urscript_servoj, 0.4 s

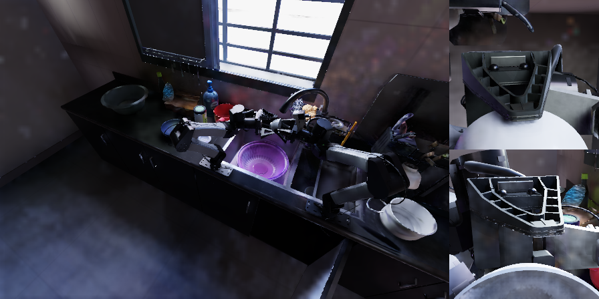R joints 48 70 37 37 -42 4, 160 38 500, 0 100 6, 100 0 -2, 78. L joints -34 44 21 33 41 -99, 168 64 497, 25 -96 14, 0 14 99, 92. Camera -573 -56 1068, 61 33 -73, 47 -88 -1
servoj([0.8401, 1.2131, 0.6476, 0.6497, -0.7297, 0.0721]) # right
rq_move(40) # right
servoj([-0.5878, 0.7660, 0.3707, 0.5778, 0.7132, -1.7302]) # left
rq_move(1) # left

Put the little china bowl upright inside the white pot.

servoj([0.6787, 0.9969, 0.5748, 0.4551, -0.8344, 0.0891]) # right
rq_move(60) # right
servoj([-0.4043, 0.6104, 0.3302, 0.4333, 0.8493, -1.7266]) # left
rq_move(0) # left
